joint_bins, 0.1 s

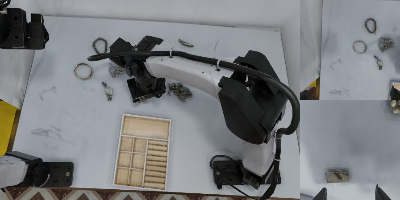R joints 52 120 89 -62 1 33, 239 -10 33, -2 -4 -100, 32 -95 3, 54. L joints -16 79 99 -86 -6 -13, 272 254 307, 44 0 -90, -1 -100 0, 92. Camera -1 2 702, 32 -3 -95, -1 -100 3

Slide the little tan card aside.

128 128 127 129 128 128 150 128 128 128 128 128 128 255
